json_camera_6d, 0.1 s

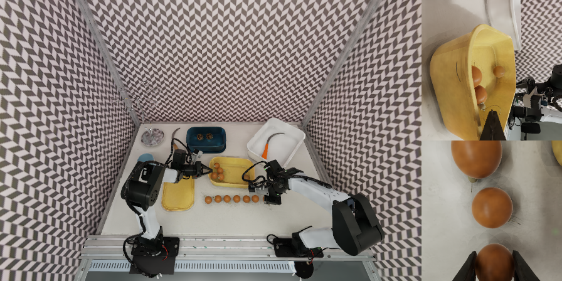R 274 288 850, -14 62 77, 18 -75 64, 36. L -3 158 907, 94 7 34, 34 -45 -83, 0. Camera 882, 0 -63 -78
{"right": {"position": [0.274, 0.288, 0.850], "rotation": [-0.973, -0.229, 0.008, 0.182, -0.750, 0.636], "gripper": 0.036}, "left": {"position": [-0.003, 0.158, 0.907], "rotation": [-0.089, -0.892, 0.443, 0.336, -0.445, -0.830], "gripper": 0.000}}

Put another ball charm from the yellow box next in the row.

{"right": {"position": [0.272, 0.290, 0.861], "rotation": [-0.975, -0.223, 0.011, 0.182, -0.765, 0.617], "gripper": 0.031}, "left": {"position": [-0.005, 0.166, 0.913], "rotation": [-0.094, -0.877, 0.471, 0.362, -0.471, -0.804], "gripper": 0.000}}
